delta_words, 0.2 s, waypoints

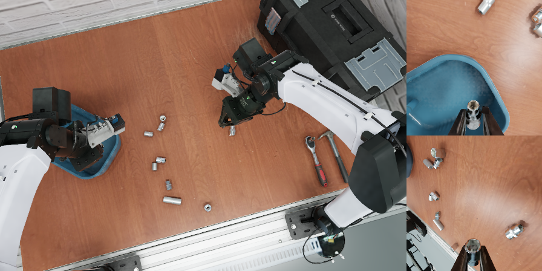R 60 675 180, -49 83 -26, 74 56 38, 15. L -276 669 108, 6 99 8, 53 4 -84, 15. Camera 768, 0 98 21, 100 0 0

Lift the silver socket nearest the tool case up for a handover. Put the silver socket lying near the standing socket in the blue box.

R left 72 up 36 near 18 tipnear 10 cw 4 tipleft 21 close 15 L left 25 down 53 away 19 ccw 1 tipright 3 close 15
